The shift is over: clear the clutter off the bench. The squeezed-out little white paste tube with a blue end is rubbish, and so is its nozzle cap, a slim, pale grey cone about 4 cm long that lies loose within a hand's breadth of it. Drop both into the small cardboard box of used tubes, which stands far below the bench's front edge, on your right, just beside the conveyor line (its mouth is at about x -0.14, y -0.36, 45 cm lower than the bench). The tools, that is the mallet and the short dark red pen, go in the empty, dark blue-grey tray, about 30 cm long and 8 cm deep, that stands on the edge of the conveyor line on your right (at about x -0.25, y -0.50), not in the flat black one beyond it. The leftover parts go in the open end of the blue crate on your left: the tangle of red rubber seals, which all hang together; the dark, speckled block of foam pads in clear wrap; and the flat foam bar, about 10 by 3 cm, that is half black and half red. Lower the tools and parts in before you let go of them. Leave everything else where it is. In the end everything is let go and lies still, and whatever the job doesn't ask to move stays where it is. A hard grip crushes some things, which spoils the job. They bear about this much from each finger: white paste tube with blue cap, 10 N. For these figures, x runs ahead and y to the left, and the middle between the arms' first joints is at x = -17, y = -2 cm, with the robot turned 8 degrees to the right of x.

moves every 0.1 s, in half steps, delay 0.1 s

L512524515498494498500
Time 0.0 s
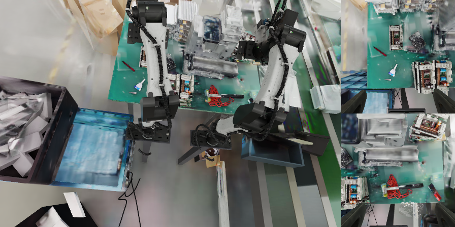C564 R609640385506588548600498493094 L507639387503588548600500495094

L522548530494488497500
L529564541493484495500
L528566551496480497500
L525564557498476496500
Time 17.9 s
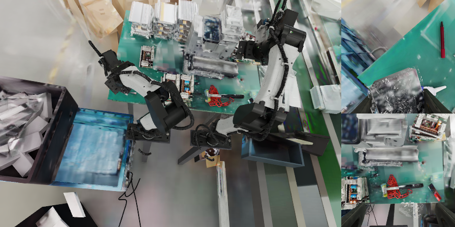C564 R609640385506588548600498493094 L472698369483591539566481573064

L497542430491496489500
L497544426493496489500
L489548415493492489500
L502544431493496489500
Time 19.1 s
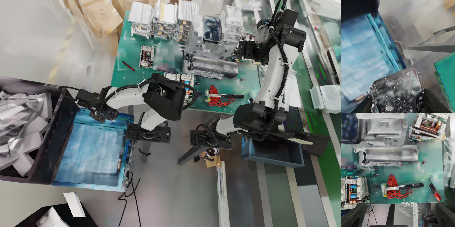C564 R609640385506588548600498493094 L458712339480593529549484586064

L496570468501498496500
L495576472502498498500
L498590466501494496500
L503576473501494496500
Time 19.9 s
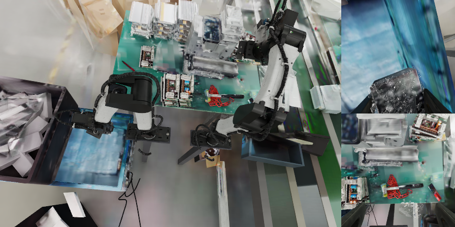C564 R609640385506588548600498493094 L452734327479594526539484591064

L509578493
L506580497502496502500
L510592497502496500500
L516578498504494498500
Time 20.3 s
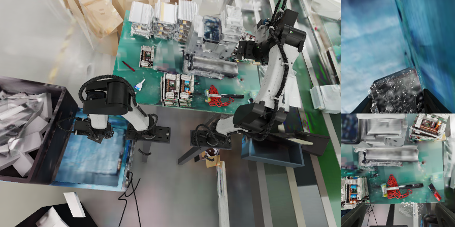C564 R609640385506588548600498493094 L451745325478594525537484592064

L510564499502494502500
L504554500502494504500
L508552501502494500500
L510546501502494498500
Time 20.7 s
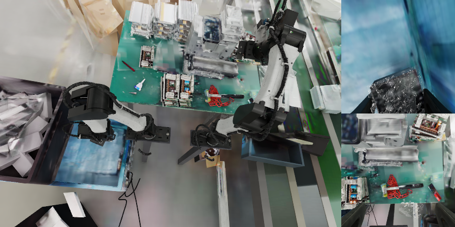C564 R609640385506588548600498493094 L451756324477594525536485592064

L510538501502494498500
L514534500504494498500
L520534500503494494500
L524532501503492494500
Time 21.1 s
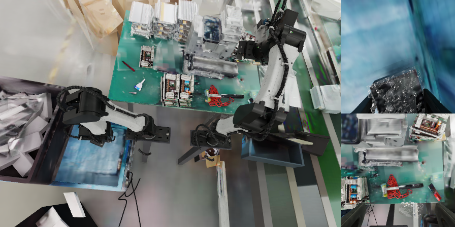C564 R609640385506588548600498493094 L449760324475594524536486592064

L525530503503494492500
L529530503503494492500
L529528503503494492500
L531522504503494492500
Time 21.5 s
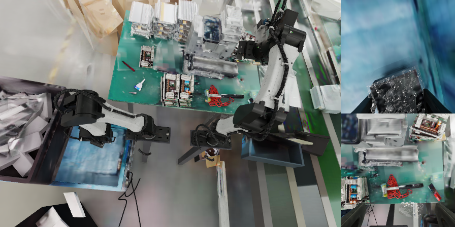C564 R609640385506588548600498493094 L448762324474593524536486592064

L531518504503494490500
L531514504503494490500
L533516504503494490500
L535516504503496490516
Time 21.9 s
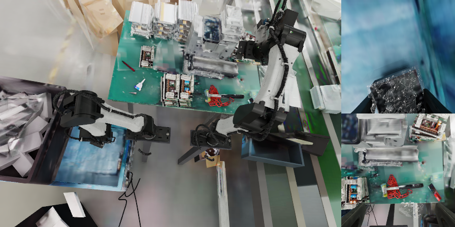C564 R609640385506588548600498493094 L448763324473593524535486593064

L533514504503496490516
L527508503503498492511
L519504504501498494500
L514502502
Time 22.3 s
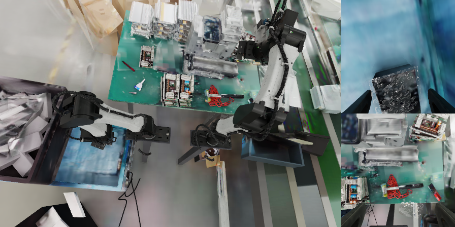C564 R609640385506588548600498493094 L450764324475594524533484593079

L510502503
L506502501
hold
hold
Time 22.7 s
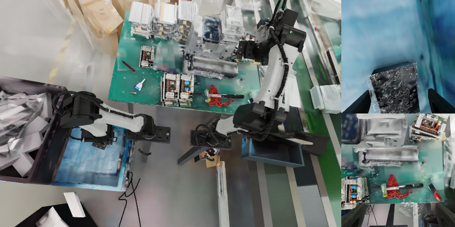C564 R609640385506588548600498493094 L451764324476594524532484593079

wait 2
L502460500
L504418500
L500380498
L490362497
L500368498
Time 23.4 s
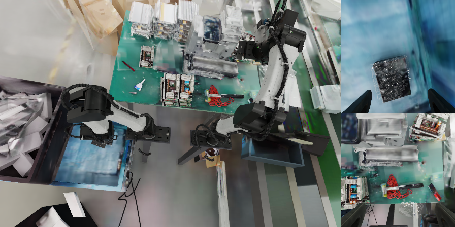C564 R609640385506588548600498493094 L450749324473593524533485593079

L522378499501500492500
L534384498502500486500
L534382498502500484500
L522416497502502488500
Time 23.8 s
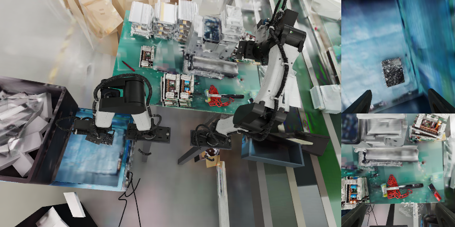C564 R609640385506588548600498493094 L451730323473593524532485594079

L514450500501502490500
L518482502501502490500
L510488501501504494500
L496484499
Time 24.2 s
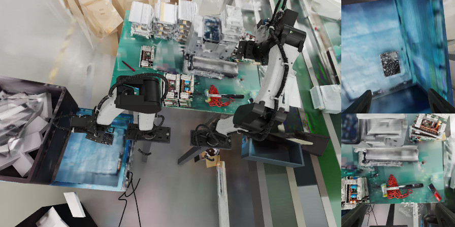C564 R609640385506588548600498493094 L454726323479595525531483594079

L488482499499504506500
L484482498499502506500
L484484498499502508500
L486488500499502506500
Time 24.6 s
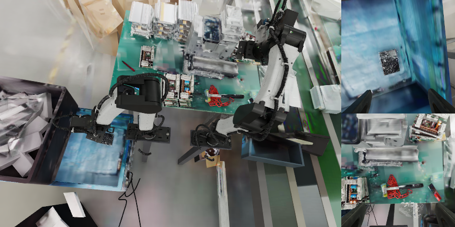C564 R609640385506588548600498493094 L453724323478594525531483593079

L494494501
hold
hold
hold
R472510499496502502460
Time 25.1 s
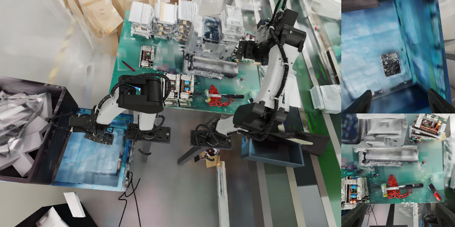C564 R609640385506588548600498493094 L452724323477594524532484593079

R443522499494506503460
R421532498491508505472
R445524495492512503491
R455516493496520502495
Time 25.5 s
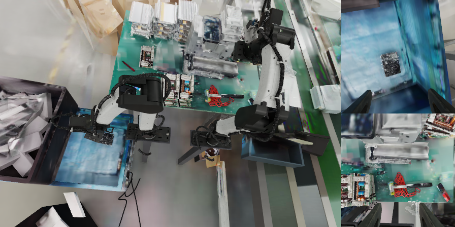C564 R597644385501590543600501496047 L452724323477594524532484593079

R451518492496522502500
R433528492492520503500
R451520494496518500500
R455520495496520500500
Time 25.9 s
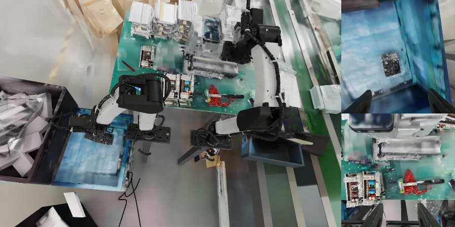C564 R586647385501592540600503492046 L452724323477594524532484593079

R451528498494522501500
R434536500490520501500
R452532502492518499500
R454534504492522499500
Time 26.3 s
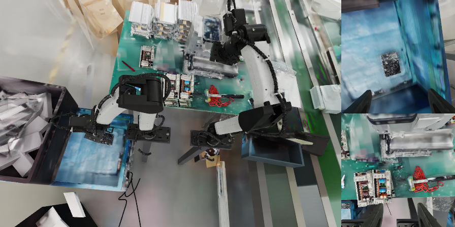C564 R575651384501593537599504488046 L452724323477594524532484593079

R450532502492522499500
R432536500490520499500
R452530502492518499500
R454526504494520499500
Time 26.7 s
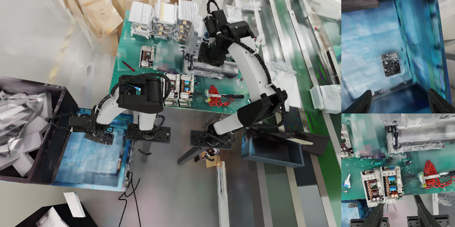C564 R565656383501595530598504483046 L452724323477594524532484593079

R448522504496520500500
R430526505496518499500
R446518505498514500500
R449518508498518500500
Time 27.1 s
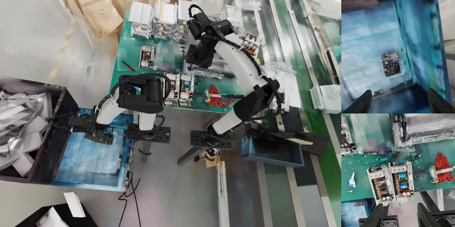C564 R555662383502597525598504478046 L452724323477594524532484593079

R444518507498518500500
R428526507496518500500
R444522503496514499500
R448524504496516499500
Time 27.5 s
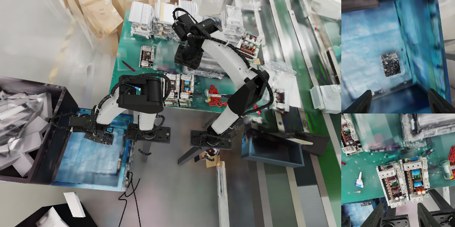C564 R544666383502598522596504473046 L452724323477594524532484593079

R444522503494516501500
R428530501492516501500
R443526499494512501500
R443532495492514501500
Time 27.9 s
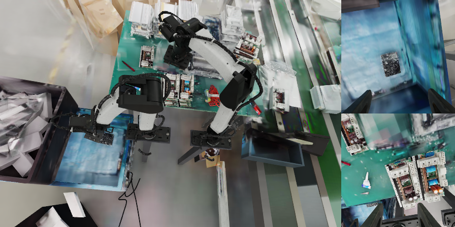C564 R534670385502598520595504468046 L452724323477594524532484593079

R439532495490514501500
R425538495488514501500
R443536493488512499500
R448540488488512499500
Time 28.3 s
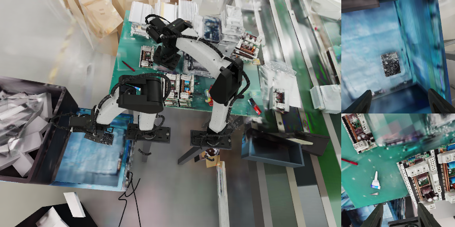C564 R524676385502599516593505463046 L452724323477594524532484593079

R444540491488514501500
R431546492486514502500
R446540491488512499500
R450546488486512498500
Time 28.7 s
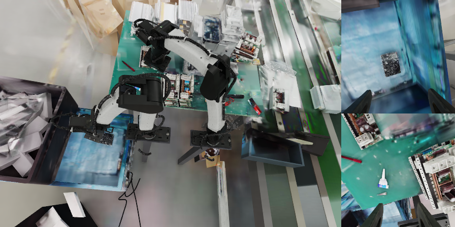C564 R515682386500599512591505458046 L452724323477594524532484593079

R450550488486514498500
R444556489486514498500
R460554483485510496500
R471550481485510496500
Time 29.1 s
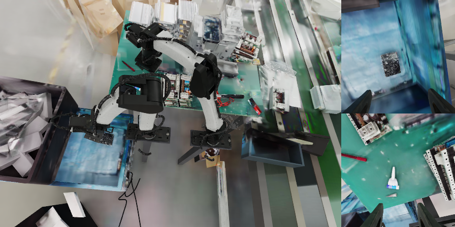C564 R506690386500600507588503453046 L452724323477594524532484593079

R478542487488510498500
R477540493490508499500
R481540490492506497500
R482536488492506497500
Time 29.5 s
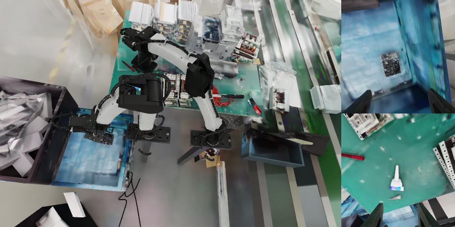C564 R503695386499600504587502450046 L452724323477594524532484593079

R486530488492504497500
R487526490494504497500
R489526489493504495500
R488528487493504495500
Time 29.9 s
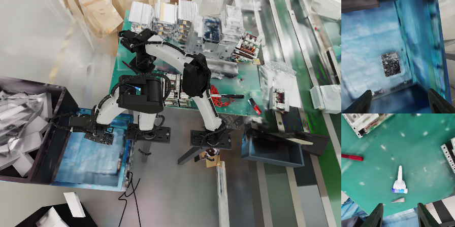C564 R501698386499600503586503449046 L452724323477594524532484593079

R490530487491504495500
R496524484491502495500
R498518486493502495500
R501512488493502495500
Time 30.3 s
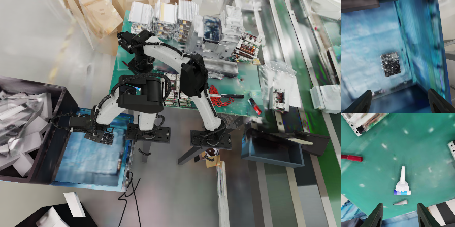C564 R500700386498600501585502448046 L452724323477594524532484593079

R501512488495502495500
R501512488495500495500
R502514486493500493500
R502512488493500493500
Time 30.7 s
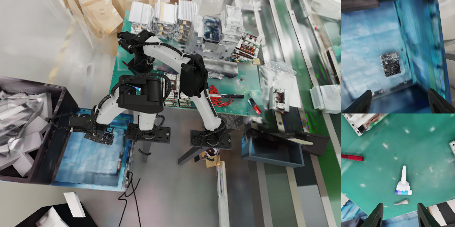C564 R499701386498600502585502448046 L452724323477594524532484593079

R506508487495500495500
R513504488495500495500
R513500490
R513500490
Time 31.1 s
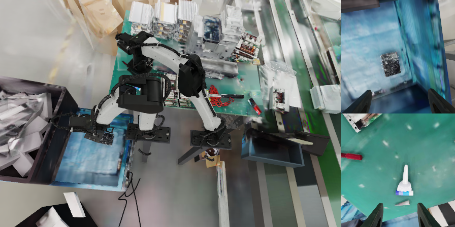C564 R499702385499600500585501448046 L452724323477594524532484593079

R509500493
R507498495
R502496498
R502494500
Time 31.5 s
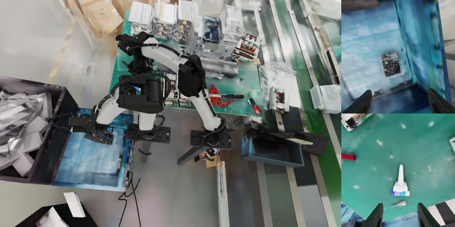C564 R500703384502600499585498448046 L452724323477594524532484593079

R500492502
R498492502
R498492502
R498492502
R498492502
R498492502
R498492502
R500522502
R500552502502502502500
R497552504
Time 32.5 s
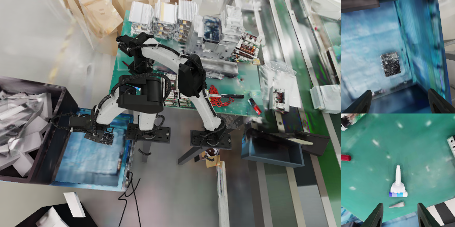C564 R502706383504600497585495448046 L452724323477594524532484593079

R486554514505502505500
R478550519507502509500
R480542517507502507500
R486532514505502505500
